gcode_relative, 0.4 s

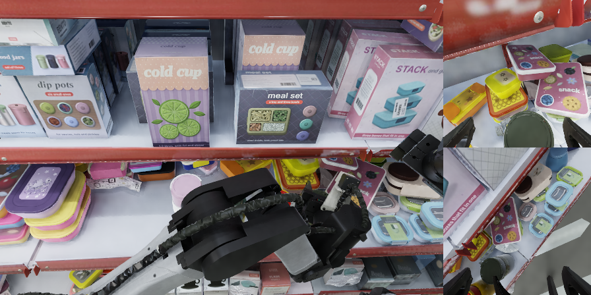R 268 -414 360, 57 -37 -74, -73 -64 -25, 93. L 319 -274 225, 93 -32 -17, -35 -92 -17, 92. Camera -86 3 757, 73 -3 -68, -3 -100 1

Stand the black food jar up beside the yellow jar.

T1 G91 G1 X0.0 Y0.0 Z0.0 A0.0 B0.0 C0.0 S93.2
T2 G91 G1 X-15.5 Y42.5 Z16.2 A5.2 B5.8 C-3.7 S93.2
